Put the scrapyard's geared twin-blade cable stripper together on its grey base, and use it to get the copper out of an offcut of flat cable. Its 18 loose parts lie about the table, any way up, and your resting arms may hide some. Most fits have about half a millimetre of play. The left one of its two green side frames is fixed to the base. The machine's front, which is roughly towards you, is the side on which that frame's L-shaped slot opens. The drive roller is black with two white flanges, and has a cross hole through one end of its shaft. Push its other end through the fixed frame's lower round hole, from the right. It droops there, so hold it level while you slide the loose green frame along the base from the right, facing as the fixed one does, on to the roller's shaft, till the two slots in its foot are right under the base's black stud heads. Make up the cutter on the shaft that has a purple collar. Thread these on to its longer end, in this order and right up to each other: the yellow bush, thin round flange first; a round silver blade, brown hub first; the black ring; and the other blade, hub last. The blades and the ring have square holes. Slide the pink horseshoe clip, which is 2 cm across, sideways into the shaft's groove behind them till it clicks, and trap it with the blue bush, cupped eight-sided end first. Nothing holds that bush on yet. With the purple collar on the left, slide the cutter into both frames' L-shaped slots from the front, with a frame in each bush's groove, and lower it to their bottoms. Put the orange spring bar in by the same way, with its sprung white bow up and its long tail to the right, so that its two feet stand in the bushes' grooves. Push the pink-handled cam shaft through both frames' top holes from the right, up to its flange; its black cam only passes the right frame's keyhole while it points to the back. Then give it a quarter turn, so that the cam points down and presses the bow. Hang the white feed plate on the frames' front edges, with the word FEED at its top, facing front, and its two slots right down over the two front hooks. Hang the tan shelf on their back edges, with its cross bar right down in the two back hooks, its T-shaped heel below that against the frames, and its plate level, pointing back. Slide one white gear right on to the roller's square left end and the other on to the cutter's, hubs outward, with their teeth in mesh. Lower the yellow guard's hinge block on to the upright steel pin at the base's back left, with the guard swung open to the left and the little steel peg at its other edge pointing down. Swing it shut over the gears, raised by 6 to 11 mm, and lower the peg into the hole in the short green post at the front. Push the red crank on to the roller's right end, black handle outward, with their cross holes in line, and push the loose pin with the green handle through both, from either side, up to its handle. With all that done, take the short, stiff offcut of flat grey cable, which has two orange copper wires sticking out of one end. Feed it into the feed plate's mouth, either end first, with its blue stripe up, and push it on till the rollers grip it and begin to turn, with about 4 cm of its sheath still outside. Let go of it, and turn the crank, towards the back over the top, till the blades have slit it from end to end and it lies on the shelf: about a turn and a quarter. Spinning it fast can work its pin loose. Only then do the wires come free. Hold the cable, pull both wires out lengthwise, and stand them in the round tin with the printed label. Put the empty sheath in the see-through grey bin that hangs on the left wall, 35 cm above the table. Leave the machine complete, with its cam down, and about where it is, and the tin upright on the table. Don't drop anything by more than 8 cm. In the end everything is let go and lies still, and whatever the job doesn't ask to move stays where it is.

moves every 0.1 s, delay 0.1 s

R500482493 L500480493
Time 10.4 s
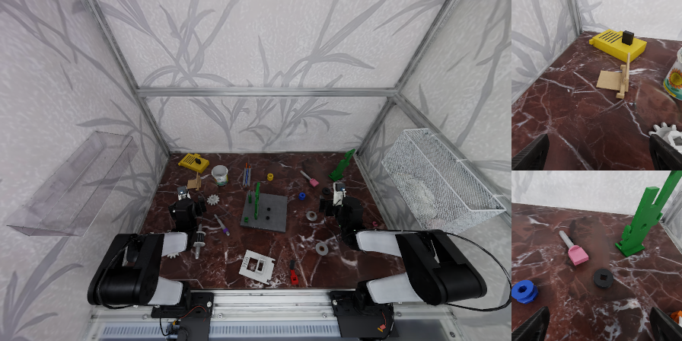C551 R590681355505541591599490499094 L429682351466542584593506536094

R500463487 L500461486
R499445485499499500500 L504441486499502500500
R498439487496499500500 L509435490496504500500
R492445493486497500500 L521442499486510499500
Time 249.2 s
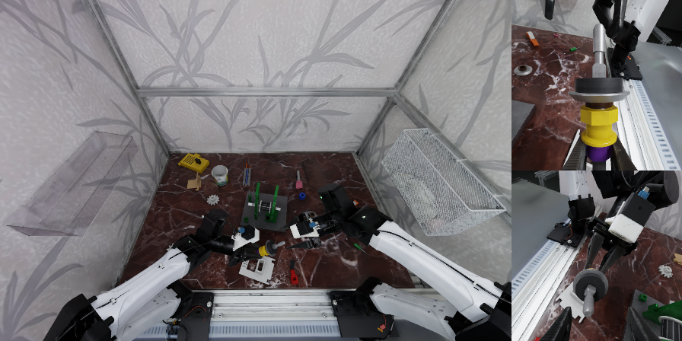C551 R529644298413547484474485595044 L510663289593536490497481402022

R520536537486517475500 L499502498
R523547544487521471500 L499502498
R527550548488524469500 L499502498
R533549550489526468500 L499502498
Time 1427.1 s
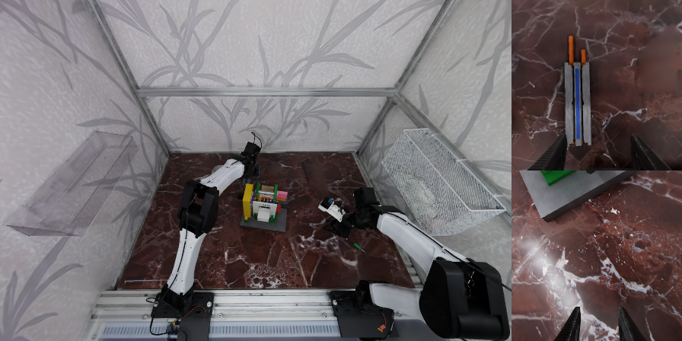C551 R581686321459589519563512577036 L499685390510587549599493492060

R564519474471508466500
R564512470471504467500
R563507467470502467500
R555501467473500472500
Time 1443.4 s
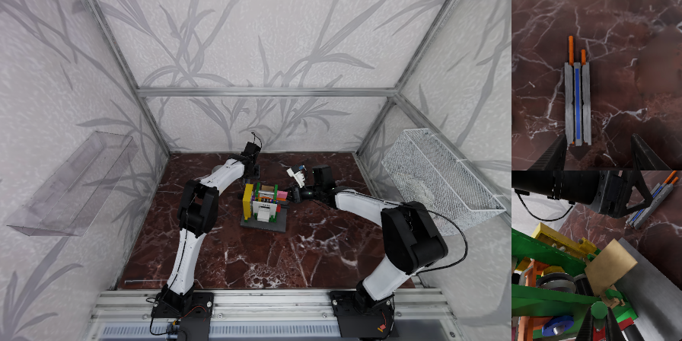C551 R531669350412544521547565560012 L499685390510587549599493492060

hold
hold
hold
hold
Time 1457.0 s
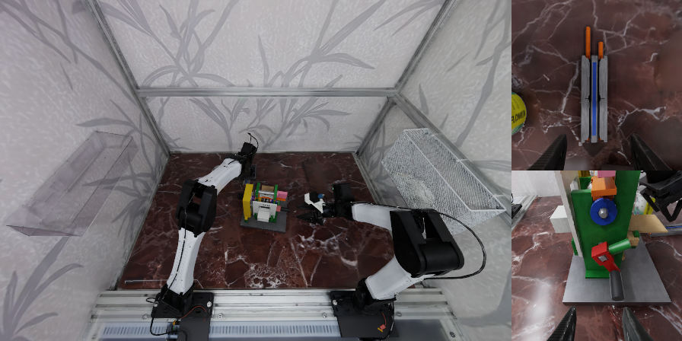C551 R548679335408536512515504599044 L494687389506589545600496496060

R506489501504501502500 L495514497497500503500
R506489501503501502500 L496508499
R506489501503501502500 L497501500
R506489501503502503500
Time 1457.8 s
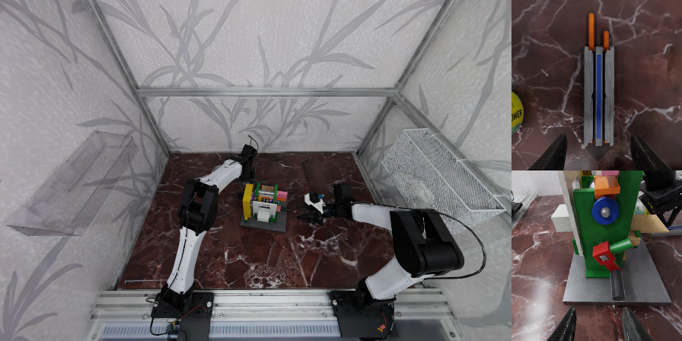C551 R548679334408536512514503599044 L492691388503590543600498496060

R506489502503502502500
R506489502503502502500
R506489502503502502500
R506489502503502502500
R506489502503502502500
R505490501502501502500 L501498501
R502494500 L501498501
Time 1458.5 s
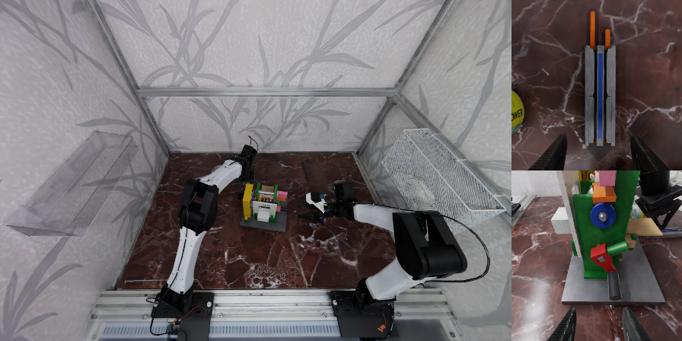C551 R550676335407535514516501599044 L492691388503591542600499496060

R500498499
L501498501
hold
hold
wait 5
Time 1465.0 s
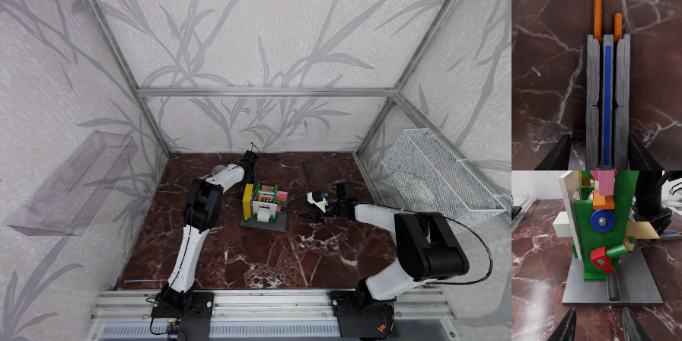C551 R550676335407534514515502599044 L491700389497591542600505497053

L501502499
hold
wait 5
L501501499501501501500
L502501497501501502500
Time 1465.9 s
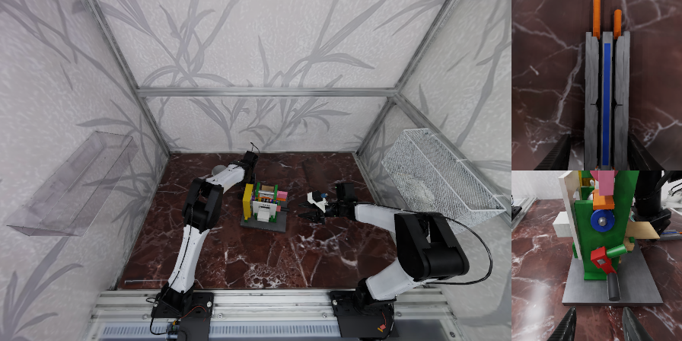C551 R550676335407534514515502599044 L491701389497591542600505496053

L503501496502501503500
L503501494501502504500
L502502493500502503500
L501502493
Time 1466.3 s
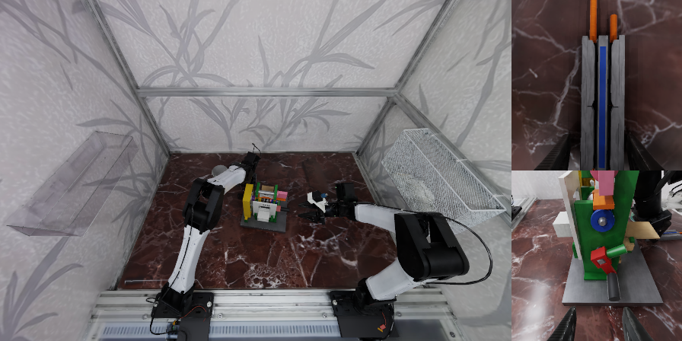C551 R550676335407534514515502599044 L492701389495589546600507496053

L501502493
L501502493
L501502493
L500502493
L500502493
L500502493
L501502493
L501502493
L500502493
L500502493
L500502493
L500502493
L501503493
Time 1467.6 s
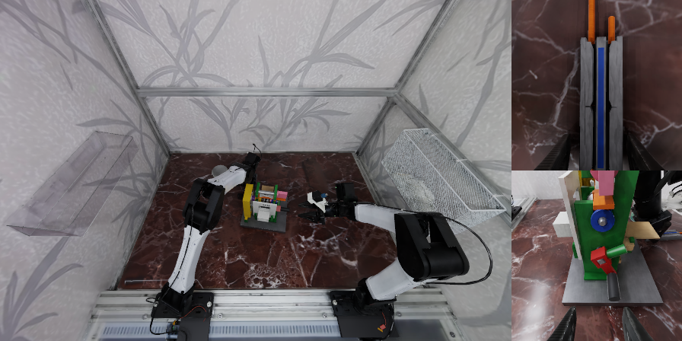C551 R550676335407534514515502599044 L492701389495588546600508496053

L500502493
L500502493
L500502493
L500502493497501501500
L500502493497501501500
L501502494
L501502494
L501502494
L501502494
L501502494
L500502494
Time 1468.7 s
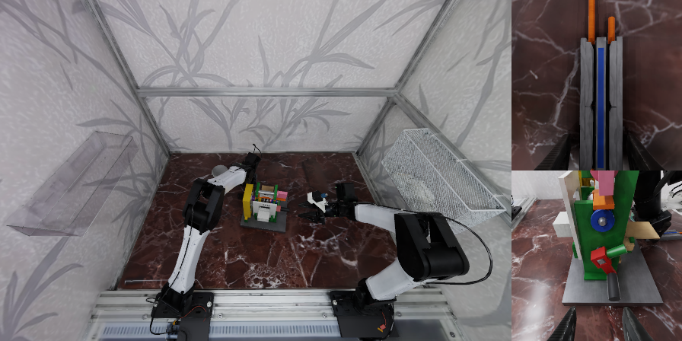C551 R550676335407534514515502599044 L492700389495588547600508496053

L500502495
L500502495
L500502495
L500502495
L500502495
L500502495
L500502495
L499502496498500500473
L499502497498500500473
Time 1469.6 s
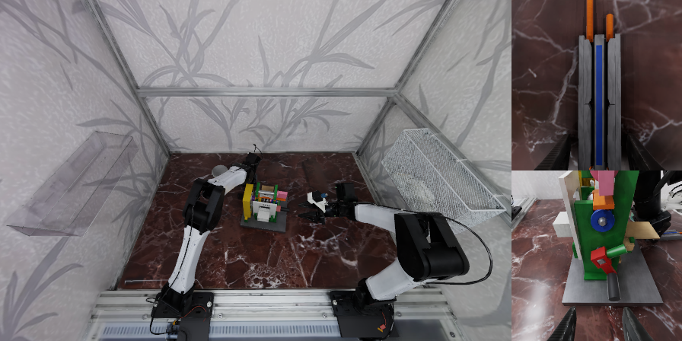C551 R550676335407534514515502599044 L493701388496589545600507494040

L496501499499499501485
L494501500500498501489
L494501501500498501489
L494501501500498501489
L494501500
L494501500
L494501500
L494501500
L494501500
L495501500
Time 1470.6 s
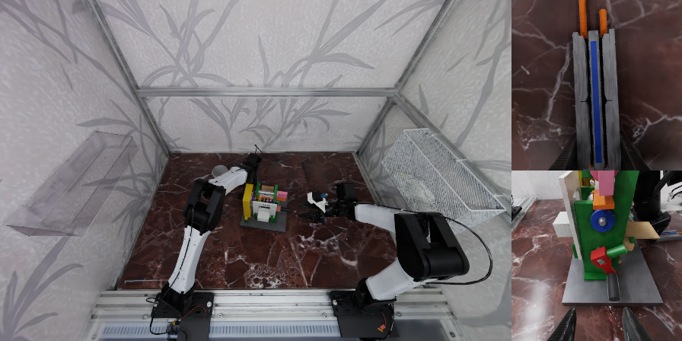C551 R550676335407534514515502599044 L494701388496589545599508494037

L495501501
L495501501
L495501501
L495501501
L495501501
L495501501
L496501500
L498501500
L498501500
L498501500
L498501500
hold
L498501500
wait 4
L498497500
L499493500
L499489500
L499485500
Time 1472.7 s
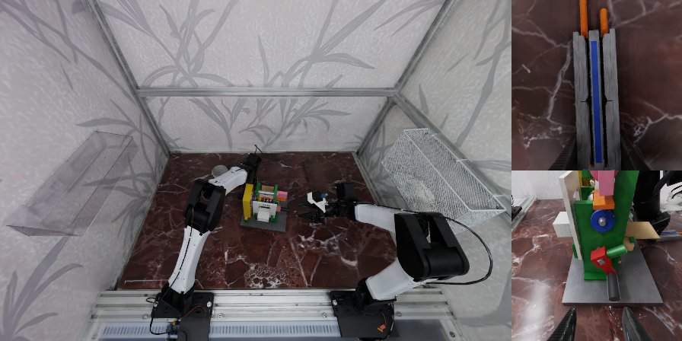C551 R550676335407534514515502599044 L493701387495590544599509494037

L501485502
L502486504
L504486506503501498490
L504486506503501497490
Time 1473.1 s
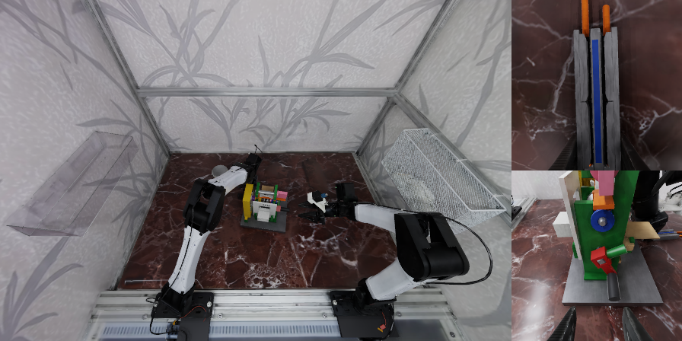C551 R550676335407534514515502599044 L492701386493590542599510494036

L504486506503501497490
L504486507503501497490
L504486507503500497490
L504486507503500497490
L505481508504501497490
L505476508504501497490
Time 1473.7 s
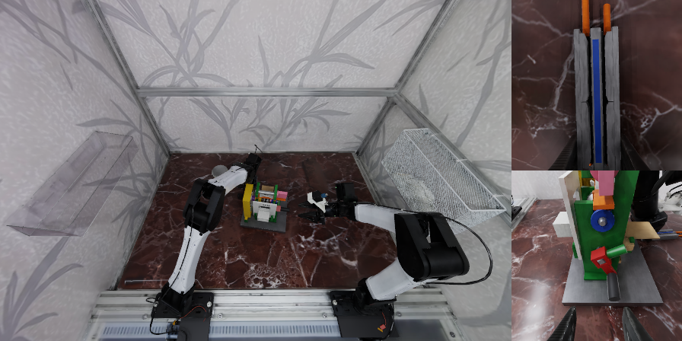C551 R550676335407534514515502599044 L492701385492591541599511494036

L506472509504501497490
L506467510505501496490
L508468513507501495490
L509470516509501494490
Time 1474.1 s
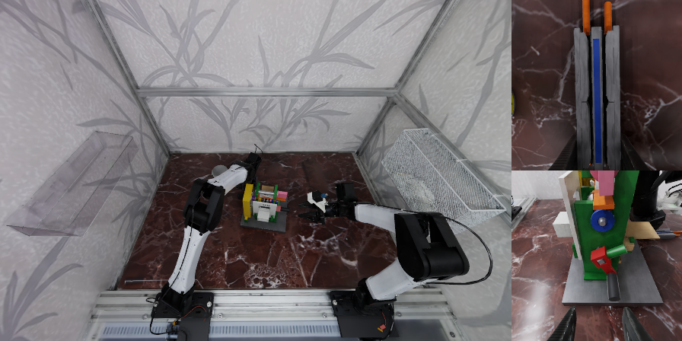C551 R550676335407534514515502599044 L491700383490592537599513494036

L510471517510501494490
L510470518510501494490
L510471518510501494490
L510471518510501494490
L510471518510501494490
L510471518510501494490
L510471518510501494490
L510471518510500494490
L510472517509500494490
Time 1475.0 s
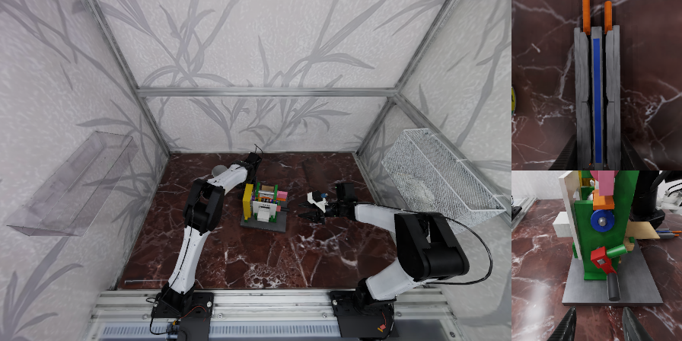C551 R550676335407534514515502599044 L491698383491592537599512493036

L509475517509500495490
L507480514508500496490
L506484512507500497490
L505485512506500497490
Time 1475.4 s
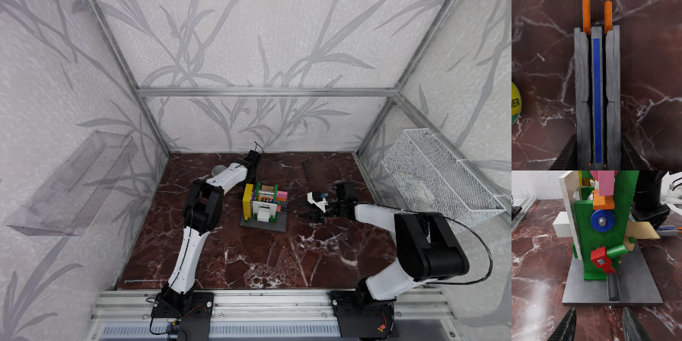C551 R550676335407534514515502599044 L492697384492592539599511494036

L506485512506500497490
L506485512507500497490
L506485512507500496490
L506486512507500496490
L506486512507500497490
L505486512507500497490
L505486512507500497490
L505486512507500497490
L505486512507500497490
L505486512507500497490
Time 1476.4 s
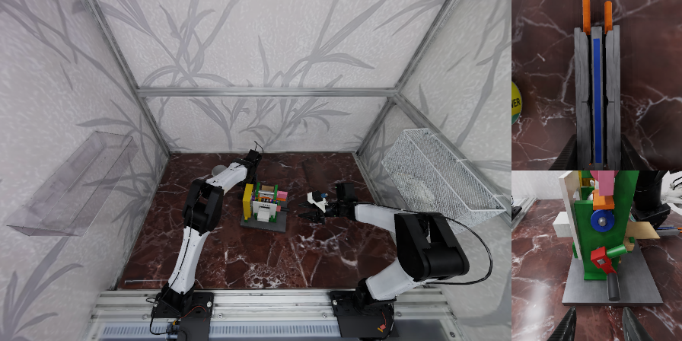C551 R550676335407534514515502599044 L492696385493591540599511494036

L505487511506500497490
L504490508505500498490
L502495505503500498490
L501498503
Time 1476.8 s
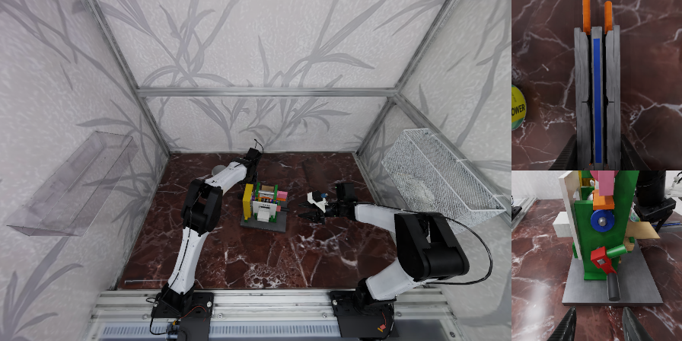C551 R550676335407534514515502599044 L493693387494590543599509494036

L501499502
hold
L500502500
L500502500
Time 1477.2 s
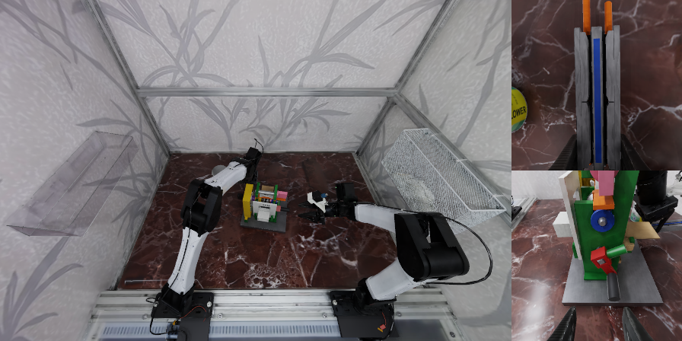C551 R550676335407534514515502599044 L493692387495589545599508494036

L500502500
L500502500
L500502500
L500502500
L500502500
L500502500
L499486500
L499471499
L506452498502500499490
L513439496504500497490
L523437489507500495490
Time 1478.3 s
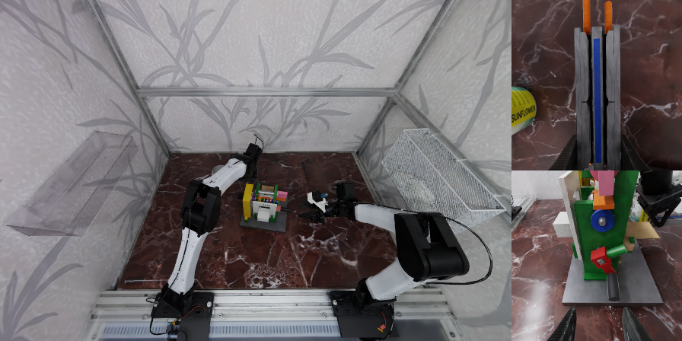C551 R550676335407534514515502599044 L495678388497588548600506494036

L530442482508500493490
L536449476508501492490
L535453477508500491490
L530456477508499490490
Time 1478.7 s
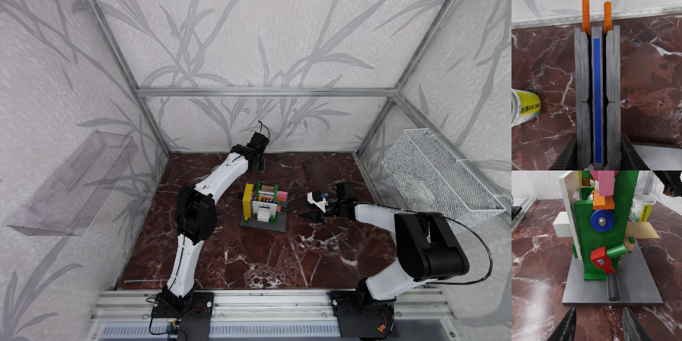C551 R550676335407534514515502599044 L507658382508581558600497491036

L527458476507498490490
L526457474507498489490
L526455474508498488490
L524460468506498488490
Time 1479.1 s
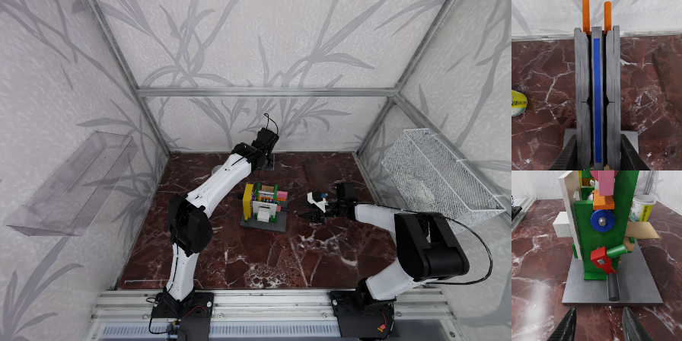C551 R550676335407534514515502599044 L514644374517575564599487489036

L525464462504498488490
L523478454500496490490
L521490449496495491490
L515506443492494494490
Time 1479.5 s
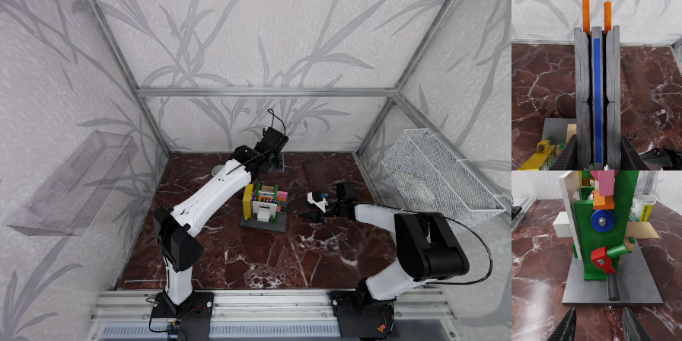C551 R550676335407534514515502599044 L523631359527570566596475487036

L510516442489493496490
L504520441488492498490
L500520441488491499490
L494520440489491500490
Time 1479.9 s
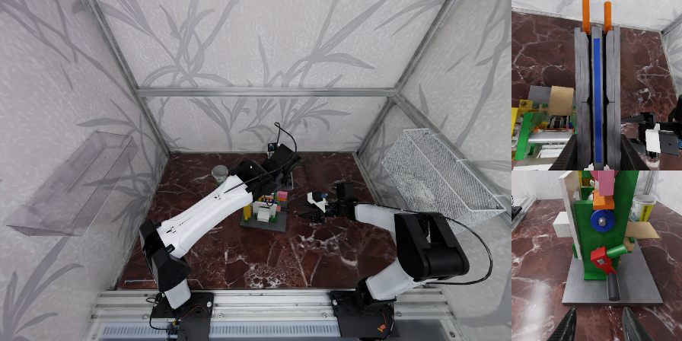C551 R550676335407534514515502599044 L527633338529575559595470492036

L490520440490490500490
L484521441490490501490
L481521442491490502490
L476523444491489503490
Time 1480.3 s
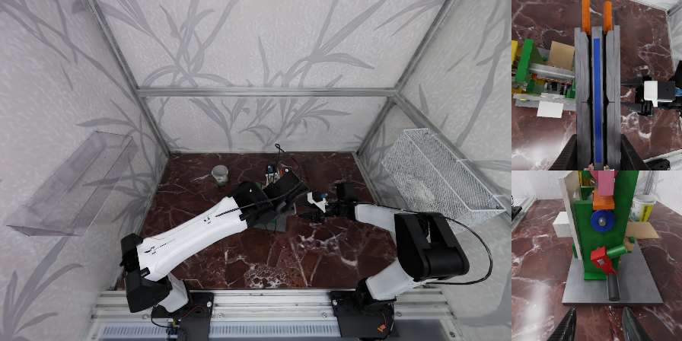C551 R550676335407534514515502599044 L525636317529580553594467498036

L473525445492489505490
L471531448492492508490
L471537451493494510490
L475545454493499514490
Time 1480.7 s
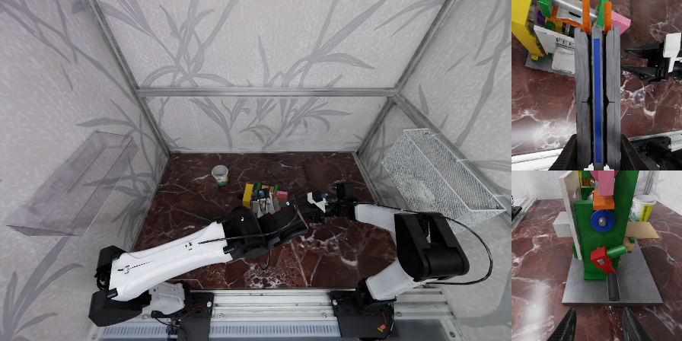C551 R550676335407534514515502599044 L517644296525585545595470504036

L479551456493504517490
L480554460494508520490
L478556462494510522490
L476555476498511525490
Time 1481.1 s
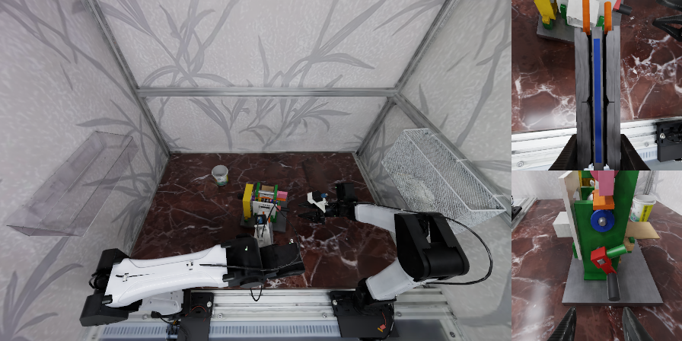C551 R550676335407534514515502599044 L512659282515591538599486494036

L475554489501511527490
L479546502503510525490
L483538510505509523490
L490525516505506517490
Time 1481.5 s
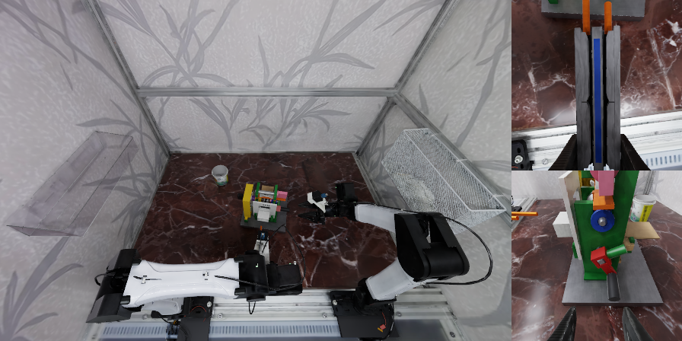C551 R550676335407534514515502599044 L508670280504593537599501486036

L492518521505504513490
L492514518504502510490
L492512512503502510490
L491512506503502510490
